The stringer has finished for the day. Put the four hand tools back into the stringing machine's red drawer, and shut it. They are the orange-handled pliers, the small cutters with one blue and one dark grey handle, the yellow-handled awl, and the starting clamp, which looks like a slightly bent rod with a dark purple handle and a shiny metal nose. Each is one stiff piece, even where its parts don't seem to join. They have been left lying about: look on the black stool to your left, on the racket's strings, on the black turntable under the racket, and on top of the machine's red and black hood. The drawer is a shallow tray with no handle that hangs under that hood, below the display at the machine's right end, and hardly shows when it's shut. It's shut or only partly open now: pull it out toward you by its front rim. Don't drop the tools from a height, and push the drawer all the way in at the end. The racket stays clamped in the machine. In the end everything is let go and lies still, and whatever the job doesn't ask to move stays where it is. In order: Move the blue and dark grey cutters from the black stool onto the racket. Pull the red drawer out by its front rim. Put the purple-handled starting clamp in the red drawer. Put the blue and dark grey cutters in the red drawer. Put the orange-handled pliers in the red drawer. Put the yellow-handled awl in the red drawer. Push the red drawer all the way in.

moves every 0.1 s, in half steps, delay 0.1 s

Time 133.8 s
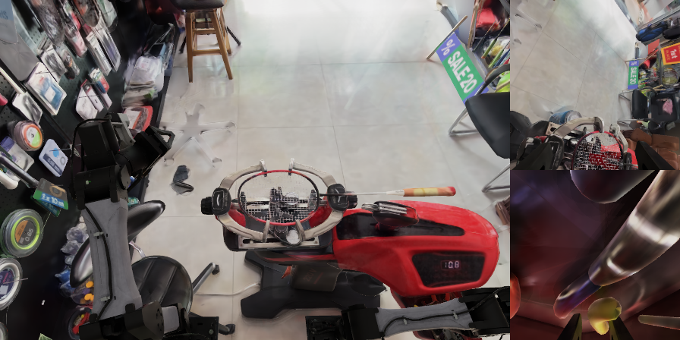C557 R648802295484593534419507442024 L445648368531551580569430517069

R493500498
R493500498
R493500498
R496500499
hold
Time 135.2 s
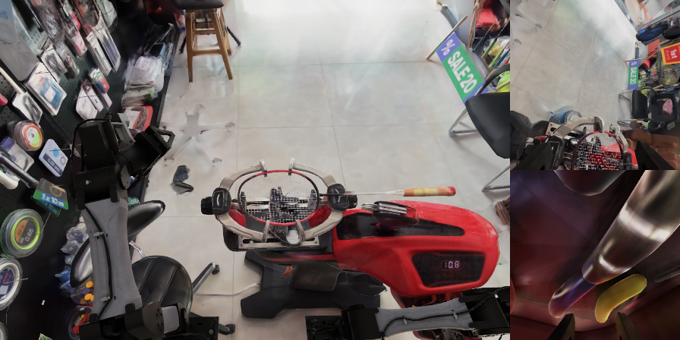C557 R647802295482592534419506442035 L445648368531551580569430517069

R500490500
R500480500
R500460500
R502440499
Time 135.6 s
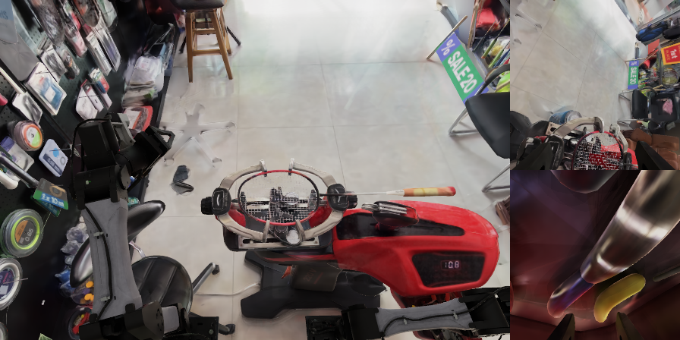C557 R646802295482592534419505442035 L445648368531551580569430517069

R506410487502502495500
R516386478505504490500
R525400457509506482500
R525428438510508480500
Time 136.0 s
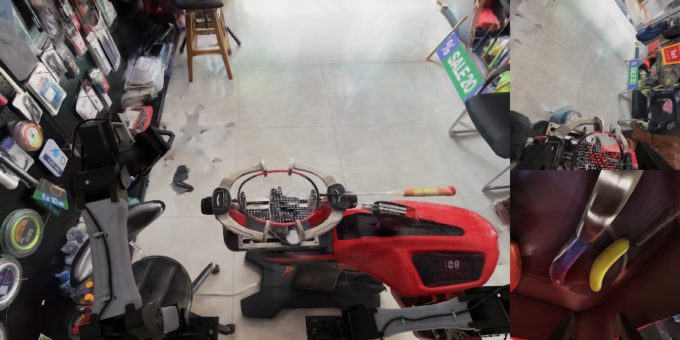C557 R646793294482592535418505443035 L445648368531551580569430517069

R519462426511506477500
R517478426510502473500
R533478429507496464500
R552474429503494454500
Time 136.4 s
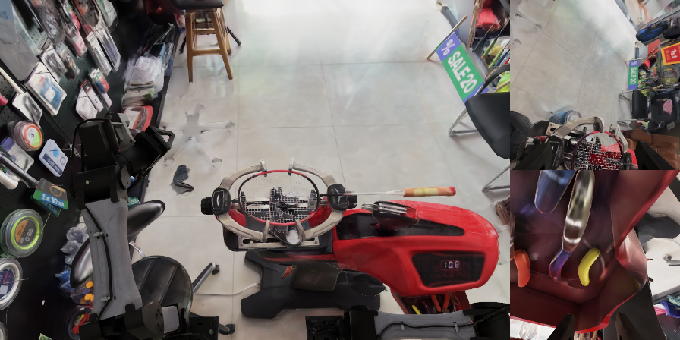C557 R645789283487591540414510450035 L445648368531551580569430517069

R564470427499492449500
R567466426496492446500
R569466423494490447492
R566466422492492448492
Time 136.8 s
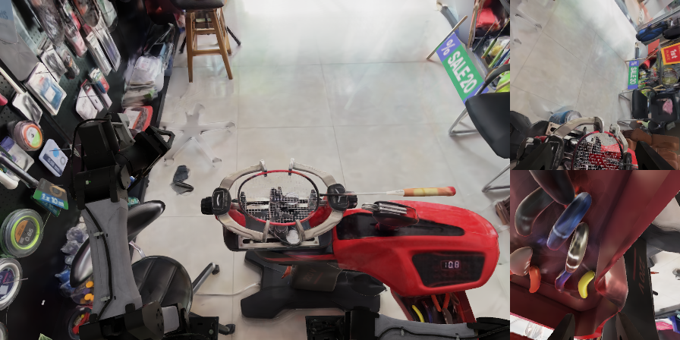C557 R647789272499591542415522451034 L445648368531551580569430517069

R566466420491492450490
R563464419489492451494
R562462417488492453491
R562462415486494454493
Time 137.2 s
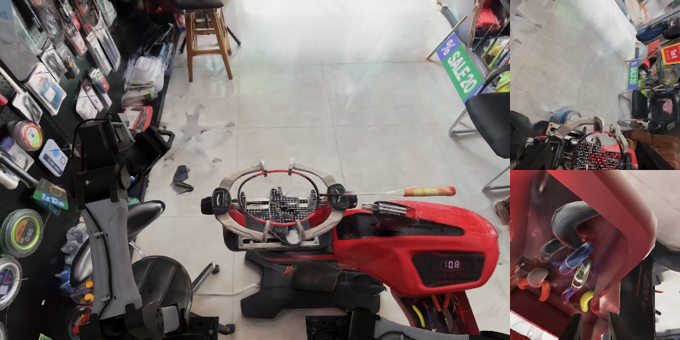C557 R651789262512591540419532451021 L445648368531551580569430517069

R565462412484494459490
R569462411482496460494
R574464407483496464494
R575468404484498465500
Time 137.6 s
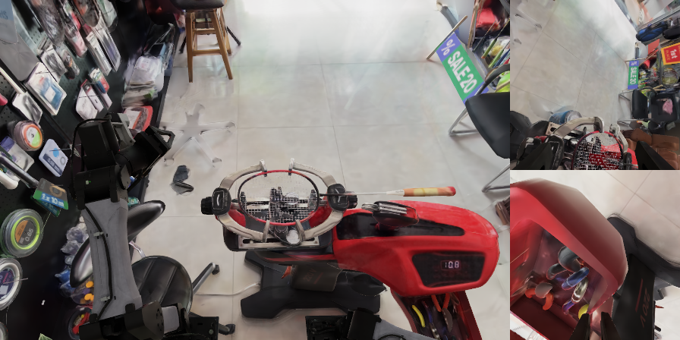C557 R654789251520590537421538451009 L445648368531551580569430517069

R570484408486500471491
R553508420490500478494
R534536450495500487500
R520546472497498491500
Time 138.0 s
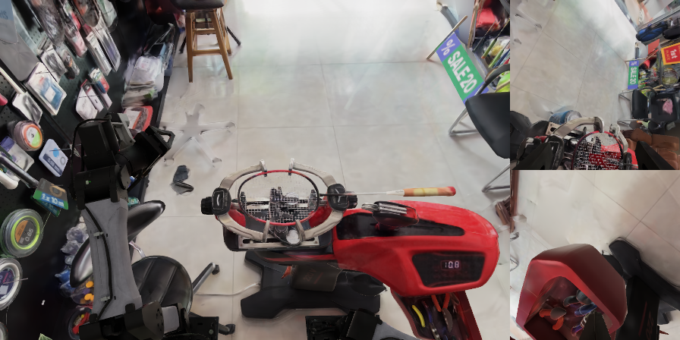C557 R663788238531590532424543452000 L445648368531551580569430517069

R518540483497496491500
R522518484495496487500
R530510483494496483500
R532506483492496484500
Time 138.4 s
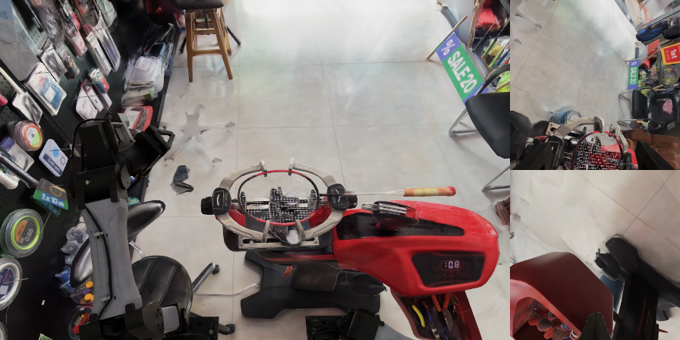C557 R661795238528590534422542453000 L445648368531551580569430517069

R530510483492496484500
R530512483492496484500
R530510483492498482500
R532510483492498482500
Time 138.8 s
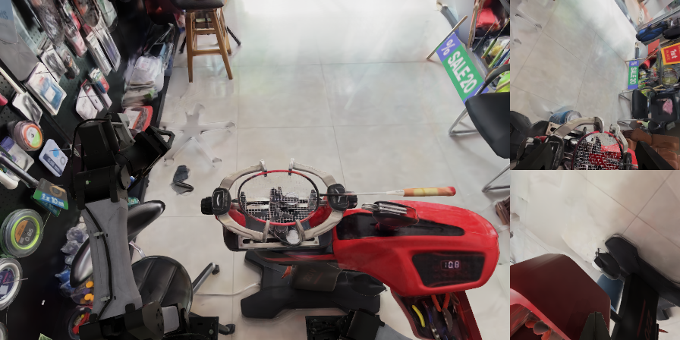C557 R661798239527590534422541453000 L445648368531551580569430517069

R532508483492498482500
R532504483492498484500
R532500483492498484500
R536494481492498482500
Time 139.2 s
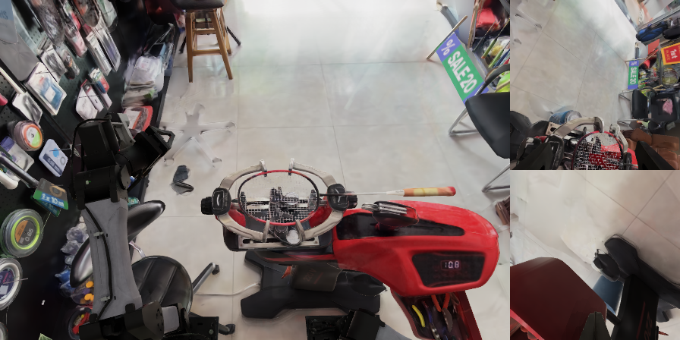C557 R660801239528590534422542453000 L445648368531551580569430517069

R534492482492498482500
R532492483492498484500
R530492483492498484500
R527492486493498486500
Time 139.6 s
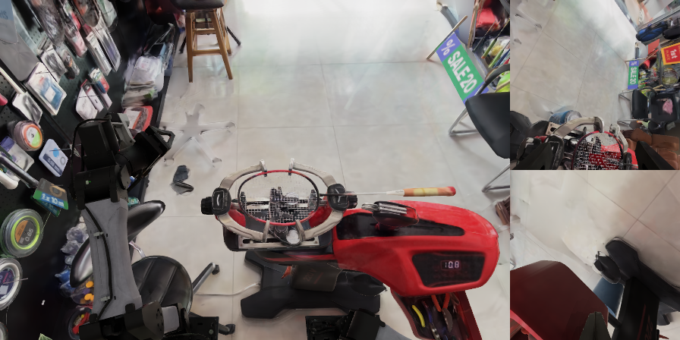C557 R662801238529590533423543453000 L445648368531551580569430517069

R521494488494498489500
R514496493497498492500
R507496495
R503498497
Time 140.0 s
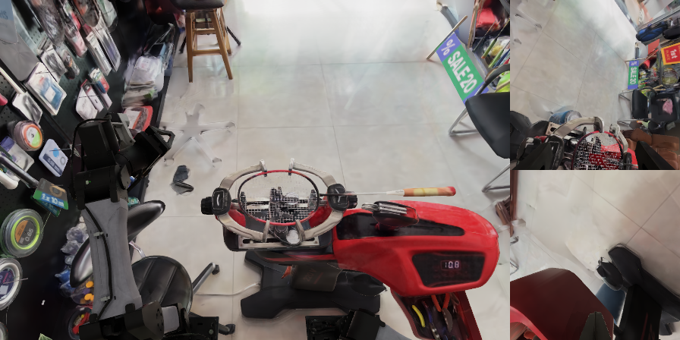C557 R664800237534589531425545452000 L445648368531551580569430517069

hold
hold
hold
hold
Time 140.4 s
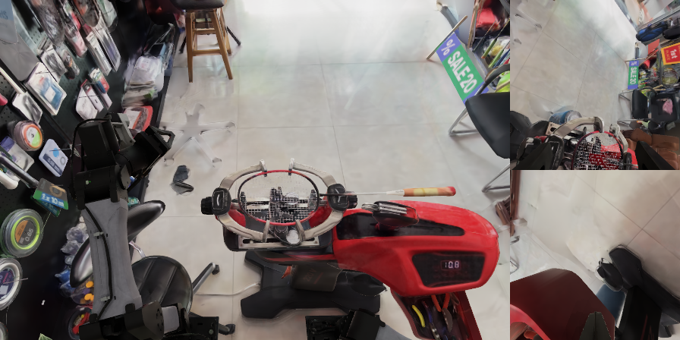C557 R665800237534589531426546451000 L445648368531551580569430517069

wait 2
R500500525504498501500
R501500551507496502500
R501500570511494501500
R498502587513494502500
R493502591516496503500
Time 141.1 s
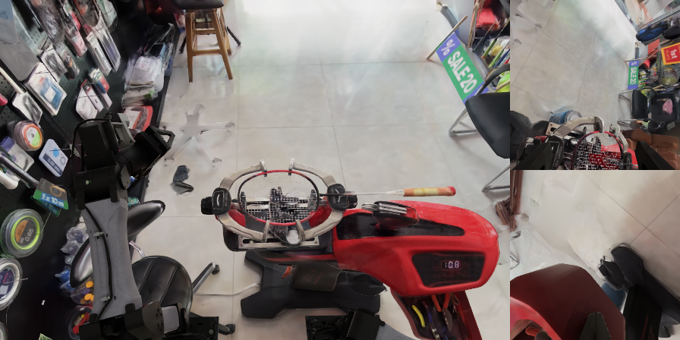C557 R666800241534588534429548449000 L445648368531551580569430517069

R492500594518498502500
R492498606522496503500
R494494616524494502500
R492492619527494503500
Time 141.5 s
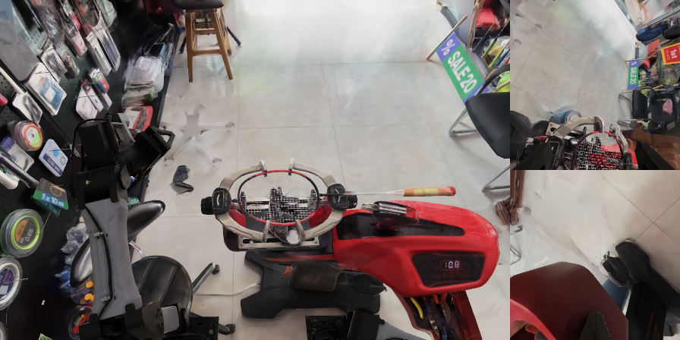C557 R667801250534586537430550449000 L445648368531551580569430517069

R491492615527494503500
R492492613527494503500
R492490613526494502500
R491490613528494501500
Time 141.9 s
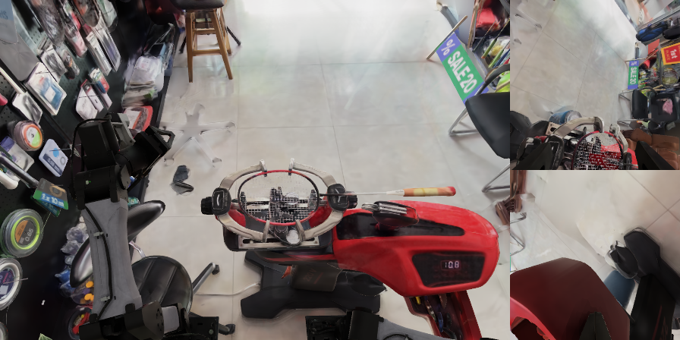C557 R668801263533584543432552449000 L445648368531551580569430517069

R491490615528494501500
R491490615528494503500
R491492615528494503500
R492492617530492502500
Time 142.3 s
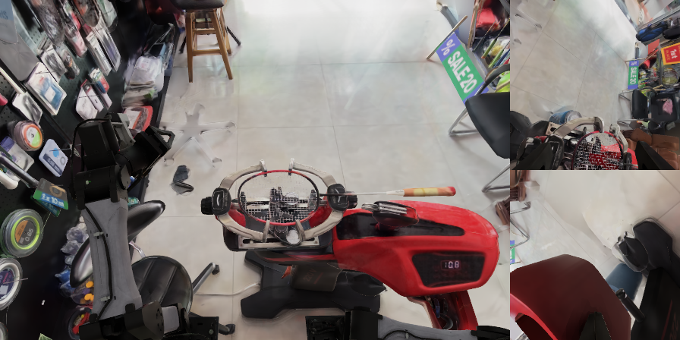C557 R669801274532582548434555450000 L445648368531551580569430517069

R491490615530492500500
R491490613530492500500
R490490605528494501500
R490490586524496502500
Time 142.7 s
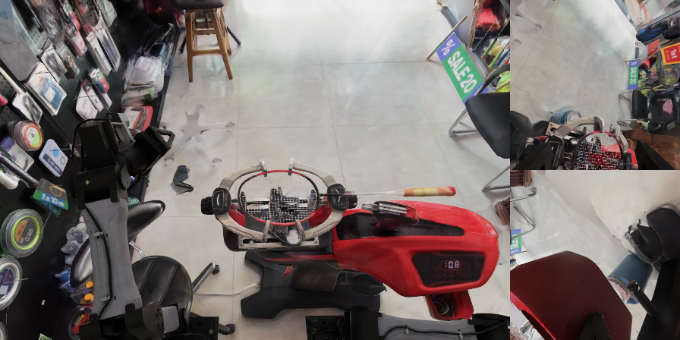C557 R670801287530578555436559451000 L445648368531551580569430517069

R488490576522496503500
R487490568520496504500
R486490564520496502500
R488490563520494502500
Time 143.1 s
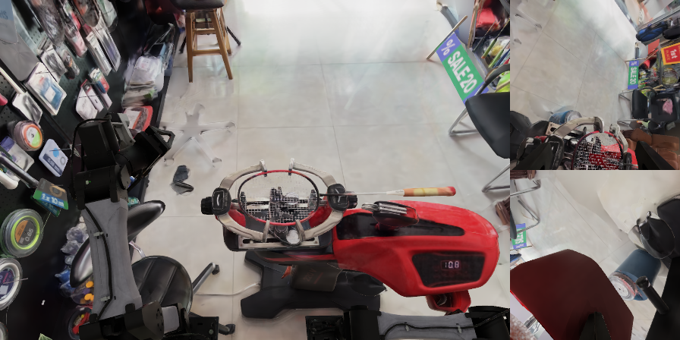C557 R670801294530575558436561454000 L445648368531551580569430517069

R486488558520494502500
R487488553518494502500
R487488553518494502500
R487490555518494502500
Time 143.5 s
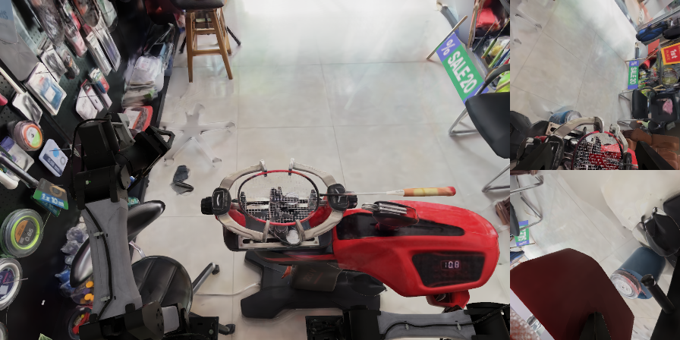C557 R670801297530574560437563455000 L445648368531551580569430517069

R487490555518492502500
R488490551516494503500
R488488544514494504500
R490488537513494502500
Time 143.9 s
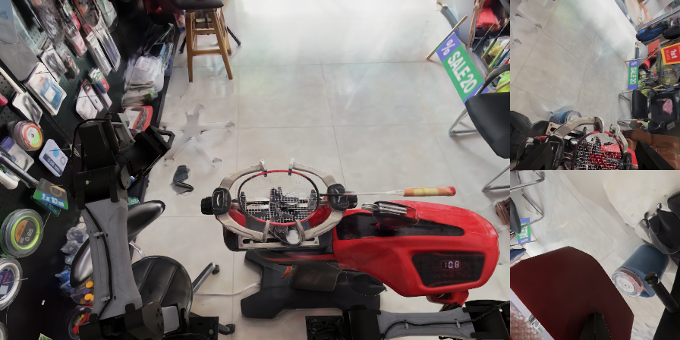C557 R670801300530573562437564455000 L445648368531551580569430517069

R489490536513494502500
R489490536513494502500
R489488536513494502500
R490490533513494502500
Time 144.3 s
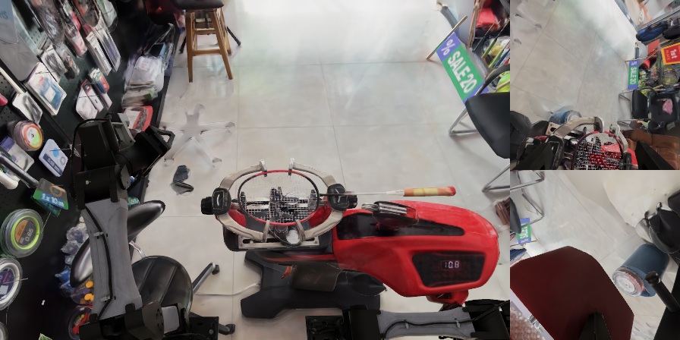C557 R670801300530573562436563456000 L445648368531551580569430517069

R490490533513494500500
R487486513513494500500
R486482490513494500500
R483478470513494500500
R480480450509494501500
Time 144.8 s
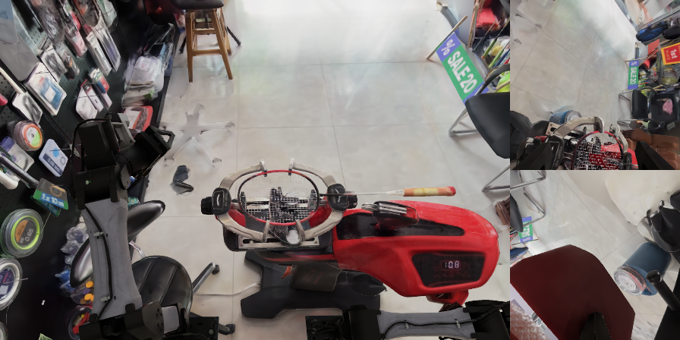C557 R670800300530571564437565457000 L445648368531551580569430517069

R477476438501494502514
R476472432492496501509
R474450443478490491529
R475426452469486483522
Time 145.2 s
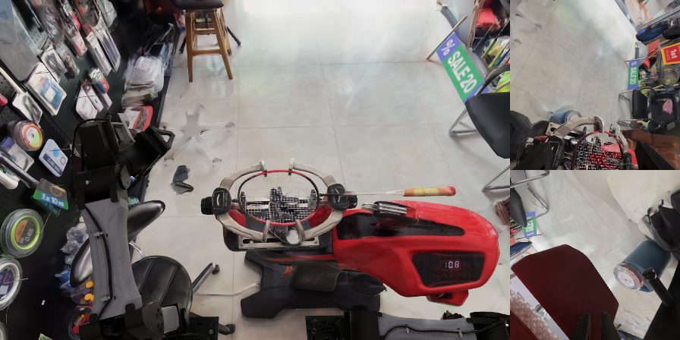C557 R667799292529569566439567457014 L445648368531551580569430517069

R481412452457484475538
R490414446452486470526
R485422444448486471538
R484430442446488472525
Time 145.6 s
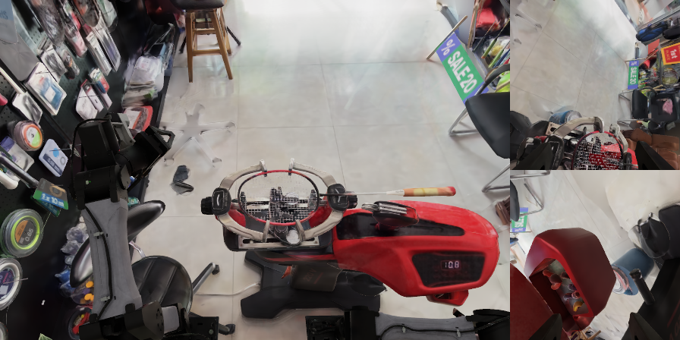C557 R663787288531574559450566444062 L445648368531551580569430517069

R487428439445488468523
R491426437444488466511
R494422434443488465506
R496422434443488465500
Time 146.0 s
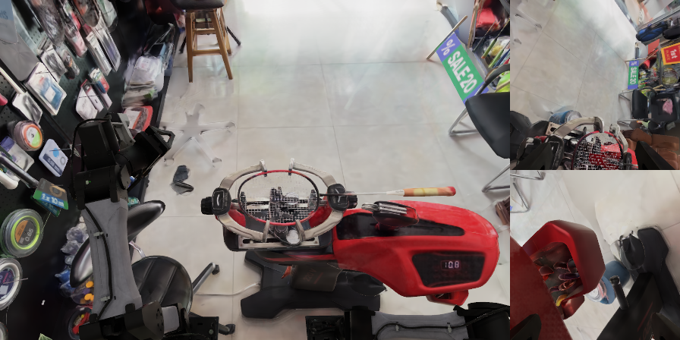C557 R659777284536581547463558428091 L445648368531551580569430517069

R502442444454492471500
R508464455468498481500
R508482463477502489500
R504488469483504493500
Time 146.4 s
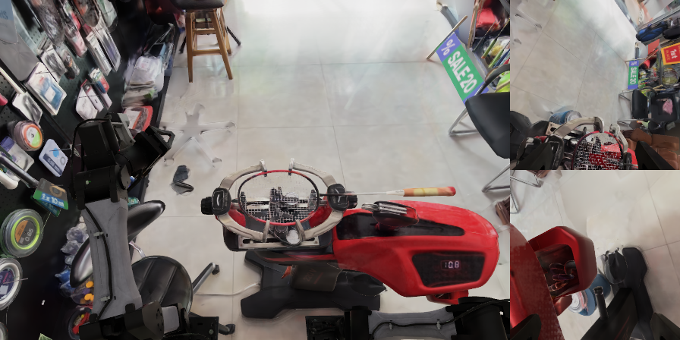C557 R658770280543582537474551418091 L445648368531551580569430517069

R504488469485504493500
R505486471485506493500
R504486475487506494500
R509486482492504494500
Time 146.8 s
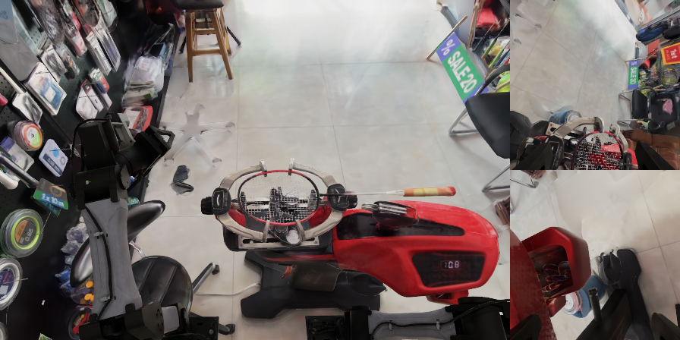C557 R658770278543584533474547416091 L445648368531551580569430517069

R509492489496502495500
R502498495
hold
R497502503
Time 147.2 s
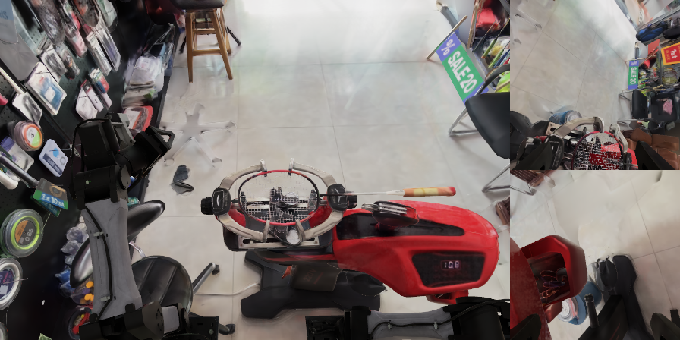C557 R659768276546583530474545415091 L445648368531551580569430517069

R497502503
hold
hold
hold
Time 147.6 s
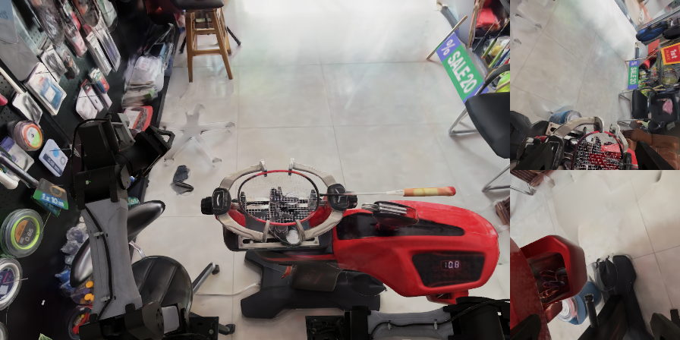C557 R659768276546583530474545415091 L445648368531551580569430517069

hold
hold
hold
hold
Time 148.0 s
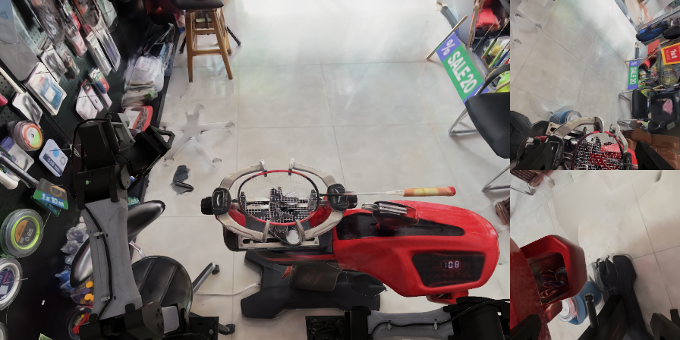C557 R659769276546583530474545415091 L445648368531551580569430517069

hold
hold
hold
hold
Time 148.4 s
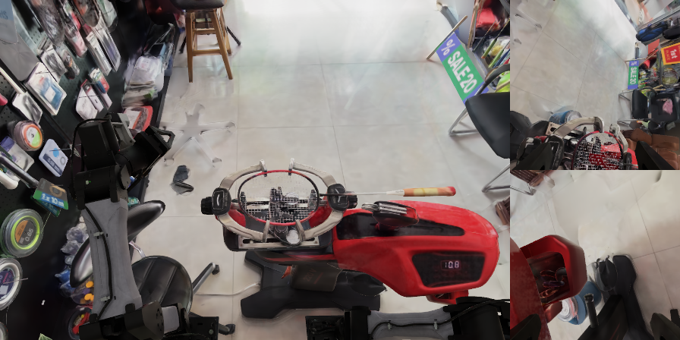C557 R659769276546583530474545415091 L445648368531551580569430517069

done
